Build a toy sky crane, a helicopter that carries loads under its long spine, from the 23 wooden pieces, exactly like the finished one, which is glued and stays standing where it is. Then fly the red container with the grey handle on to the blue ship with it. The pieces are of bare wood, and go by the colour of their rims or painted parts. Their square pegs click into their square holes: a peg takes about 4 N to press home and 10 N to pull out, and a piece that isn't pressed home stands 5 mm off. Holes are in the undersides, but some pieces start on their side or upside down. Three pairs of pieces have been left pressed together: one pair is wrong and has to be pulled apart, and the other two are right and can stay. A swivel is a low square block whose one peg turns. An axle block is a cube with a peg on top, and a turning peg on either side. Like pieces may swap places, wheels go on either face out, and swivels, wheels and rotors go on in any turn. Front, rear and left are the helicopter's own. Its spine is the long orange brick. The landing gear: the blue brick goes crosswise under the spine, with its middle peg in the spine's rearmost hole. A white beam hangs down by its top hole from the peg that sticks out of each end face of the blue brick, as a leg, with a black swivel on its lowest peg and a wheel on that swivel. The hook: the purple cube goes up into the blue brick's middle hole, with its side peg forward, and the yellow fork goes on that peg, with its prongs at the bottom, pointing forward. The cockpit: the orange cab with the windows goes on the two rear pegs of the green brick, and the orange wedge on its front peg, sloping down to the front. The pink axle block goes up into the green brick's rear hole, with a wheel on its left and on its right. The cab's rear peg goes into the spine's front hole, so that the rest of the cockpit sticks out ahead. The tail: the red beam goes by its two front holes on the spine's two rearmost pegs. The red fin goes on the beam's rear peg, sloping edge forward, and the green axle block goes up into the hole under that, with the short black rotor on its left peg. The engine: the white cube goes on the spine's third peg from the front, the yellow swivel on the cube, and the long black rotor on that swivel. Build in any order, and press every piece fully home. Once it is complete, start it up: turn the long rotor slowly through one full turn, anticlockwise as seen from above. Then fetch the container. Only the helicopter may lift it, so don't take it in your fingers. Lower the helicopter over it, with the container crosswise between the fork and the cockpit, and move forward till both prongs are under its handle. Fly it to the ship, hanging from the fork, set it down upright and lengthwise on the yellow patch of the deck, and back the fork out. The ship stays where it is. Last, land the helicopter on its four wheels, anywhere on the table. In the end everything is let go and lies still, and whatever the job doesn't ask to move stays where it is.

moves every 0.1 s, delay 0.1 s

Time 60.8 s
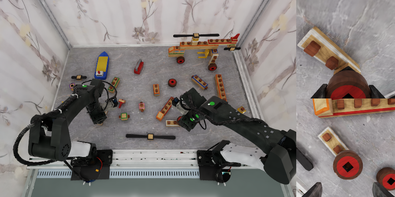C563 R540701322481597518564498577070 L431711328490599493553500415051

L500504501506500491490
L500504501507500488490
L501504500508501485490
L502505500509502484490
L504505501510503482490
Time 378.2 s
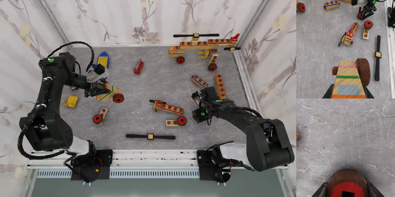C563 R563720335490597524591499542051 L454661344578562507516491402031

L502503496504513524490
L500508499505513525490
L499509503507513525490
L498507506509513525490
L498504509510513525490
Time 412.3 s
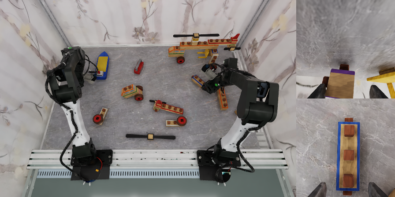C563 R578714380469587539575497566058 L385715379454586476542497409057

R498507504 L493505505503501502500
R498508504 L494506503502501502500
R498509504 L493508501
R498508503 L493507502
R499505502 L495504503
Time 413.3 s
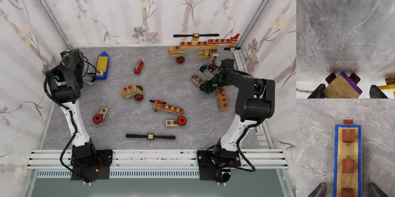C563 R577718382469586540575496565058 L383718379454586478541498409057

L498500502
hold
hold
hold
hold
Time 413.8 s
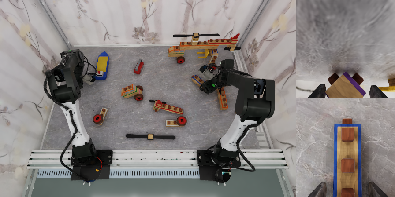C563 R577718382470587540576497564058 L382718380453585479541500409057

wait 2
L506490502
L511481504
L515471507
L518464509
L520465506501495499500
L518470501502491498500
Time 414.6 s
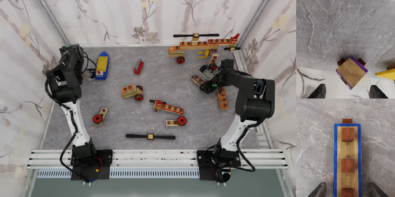C563 R577718382470587540576497564058 L385708384452586482541504409057

L512479495503484496500
L507488491505479494500
L505495491507476493500
L504499491508474492500
L501503493509473493500
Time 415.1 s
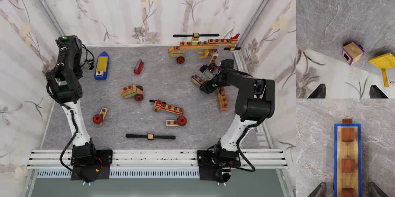C563 R577718382470587540576497564058 L387700384456588483555511417057

L501505496510472493500
L502508498511472493500
L503508500511472493500
L503508501512471493500
L502508502512471493500
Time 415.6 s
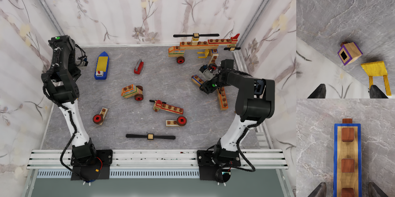C563 R577718382470587540576497564058 L385701382468593481580516443057

L502507503512471493500
L501507504512471493500
L501506504512471493500
L502506505512470493500
L502504505512470493500
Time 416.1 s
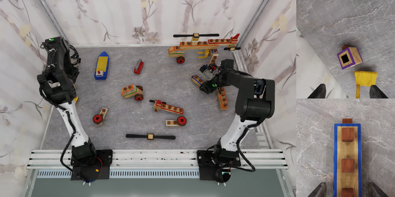C563 R577718382470587540576497564058 L384703382478596483594516470057

L502502506512470493500
L501500506512470493500
L501498507512470493500
L500496507512470493500
L501495507512470493500
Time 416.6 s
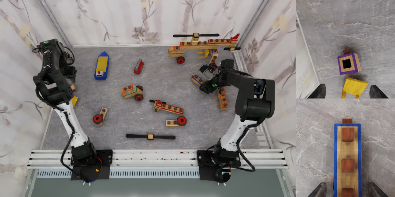C563 R577718382470587540576497564058 L382705383489599487599512505057

R504490496 L501495507511471492500
R508481492 L501495507510472492500
R507480492 L502495508509479494500
R508473492 L503499507507485495500
R507470493 L505502507506491496500
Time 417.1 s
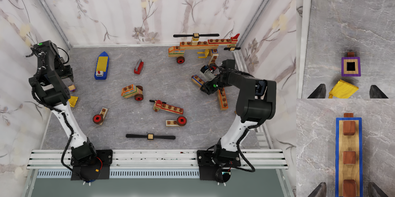C563 R579716380470587538577498564058 L380706383497600493593505536057

R506470492 L504503507505493497500
R505471493 L503503507505494498500
R504474495 L502501507505495498500
R503476497 L502500507505496498500
R502477499502499502500 L502498507505496498500
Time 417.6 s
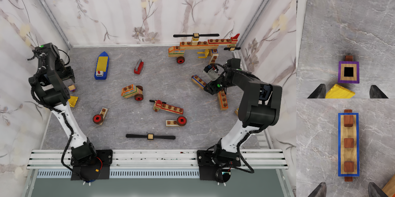C563 R581711376471588537577498564058 L381709383499600493592504540057

R499480502503499502500 L501497506505497498500
R497484506504499502500 L502495505504497498500
R496486508505499502500 L501494505504497498500
R496486508505499502500 L502493505504497498500
R497486508505499502500 L502493505504498498500
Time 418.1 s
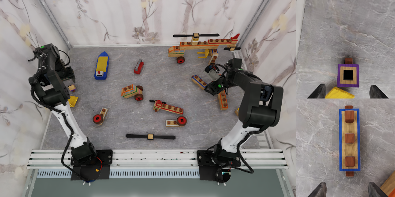C563 R582711375471589536577499564058 L381710383499600494591503541057

R498486507505499502500 L501494505504498499500
R498486507504499502500 L501495504503499499500
R498486507504499502500 L500497503
R497486507504499502500
R498487506504500501500
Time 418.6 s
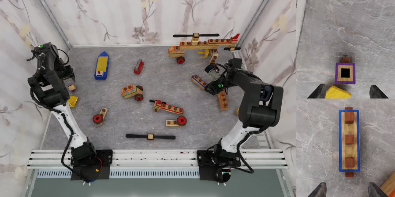C563 R581711376470588537577499564058 L381708384501600498591500542057

R499489505503500501500
R500491503
R500495502
hold
L500502499
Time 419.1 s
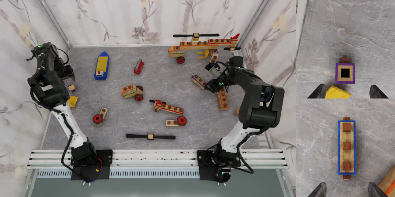C563 R581707377469586540577498564058 L381707385501600498590500543057

R500501498 L500503499
L500503499
L500502499
L500503499
L500502499
R497508504 L499510498
R494515508501500500500 L498517497
R494516508 L498518497
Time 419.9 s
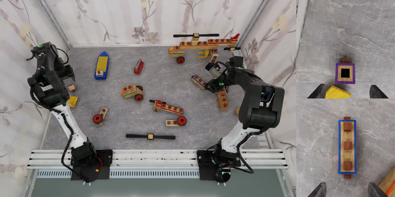C563 R581707378469586540577498564058 L381708385501600498590500543057

R493521508 L498520498
R494527505 L498518500
R494531504496500500500 L499520500
R495529501496500499500 L500518499
R495526501497500499500 L500516500
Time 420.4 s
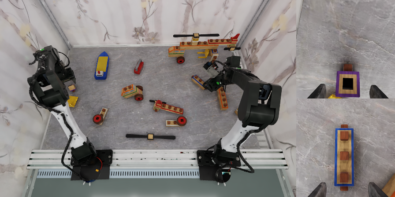C563 R579710381469585542576496565058 L380713384501600498590500543057

R496524501497501499500 L500516501
R497525501497501499500 L501517500
R497528500496501499500 L501518499
R497527499496501499500 L501518498
R498524497496501499500 L501516498
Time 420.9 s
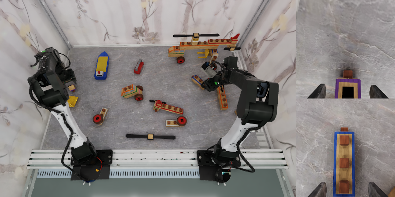C563 R578712383468585543576496565058 L380716384500600499590500543057

R499522496496501498500 L501514498
R500520496496501498500 L502513498
R500520495496501498500 L502513497
R500520495496500498500 L502511497
R500520495496500498500 L501508498
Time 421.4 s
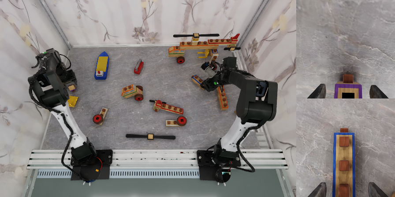C563 R577713383469585543577496564058 L380718384500600499590500543057

R500517495496500499500 L501505499
R500511497
R501503500
hold
hold
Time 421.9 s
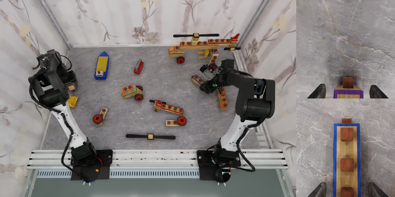C563 R577718382469586540577497564058 L380719384501600498590500543057

hold
hold
R500500500500500500460 L500500500500500500460
R500500500500500500460 L500500500500500500460
R500500500500500500461 L500500500500500500461
R500500500500500500470 L500500500500500500470
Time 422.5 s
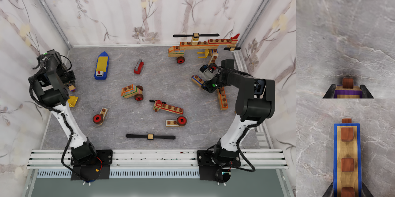C563 R577718382470586540577497564031 L380719384501600498590500543030

R500500500500500500470 L500500500500500500470
R500500500500500500470 L500500500500500500470
R500488500
R500476500
R488469504502501499490
R477463510504503497490
R465464517508504496490
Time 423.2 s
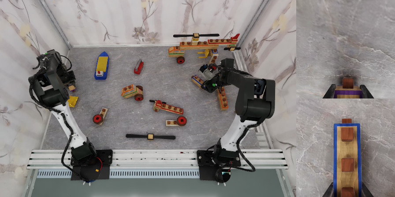C563 R575716381470588537577498564031 L380719384501600498590500543030

R460467521511507497490
R463471524512509497490
R464472524514511499490
R464471523515512500490
R463469522517512502490
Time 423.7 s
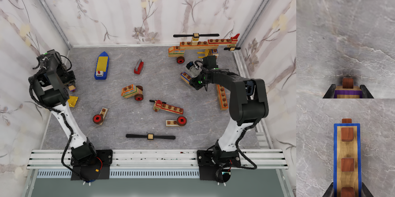C563 R558713385475587543578492562031 L380719384501600498590500543030

R463467519517512504490
R463465516517512506490
R462463516518512507490
R461461514518512509490
R460459512519511510490
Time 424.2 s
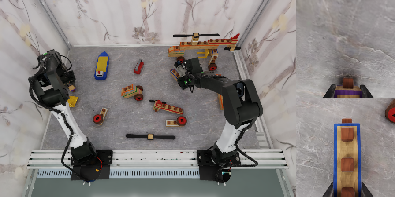C563 R539710387478581555583486554031 L380719384501600498590500543030

R461458511519511512490
R461455508519511513490
R461453507518511515490
R461451505518511516490
R462450503518511518490 L500492500
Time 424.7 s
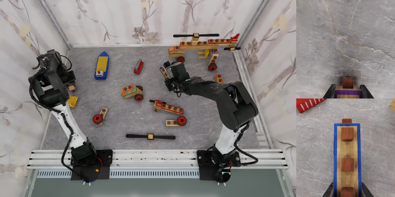C563 R522705385475572565588488546031 L380719384501600498590500543030

R462449499517511519490 L500484500
R463448498517510520490 L500476500
R463447496517510522490 L508472500501499498490
R465446494516510524490 L516471499501499496490
R466445492515510524490 L524472497501498494490
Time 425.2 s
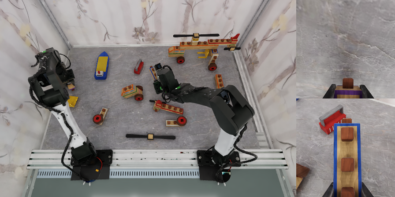C563 R507700380470562572591496541031 L380716384501600497590500543030

R468443490514510525490 L534470496502497492490
R469442489514509526490 L544467498504496490490
R472443488513509526490 L551466497505496489490
R475444487512509527490 L553467494504495488490
R476444485511509528490 L552470492503494487490
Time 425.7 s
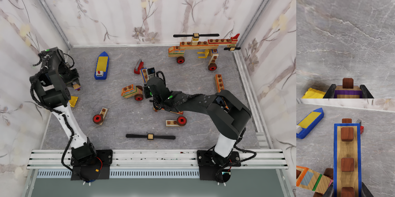C563 R493693371463550578592511536031 L392712382512599496589491544030

R478444484510508528490 L551472491503494486490
R479444483509508528490 L551473489502494486490
R481444482509507529490 L552472487501494486490
R483445481508507529490 L551471488501494486490
R485451480507507529490 L551471485501493486490
